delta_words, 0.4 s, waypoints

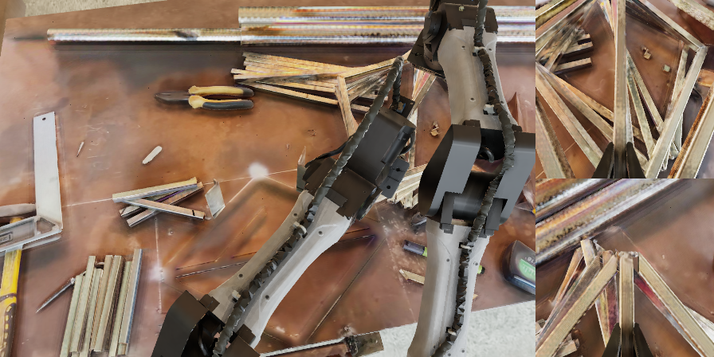R 341 612 580, 35 82 46, 83 -5 -56, 12. L 198 608 366, 44 66 61, 83 -5 -55, 12. Camera 702, 0 88 47, 100 0 0

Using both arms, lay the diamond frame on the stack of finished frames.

R left 2 down 16 away 8 tipaway 1 ccw 1 tipleft 2 close 12 L down 20 away 8 tipaway 1 ccw 1 tipleft 2 close 12
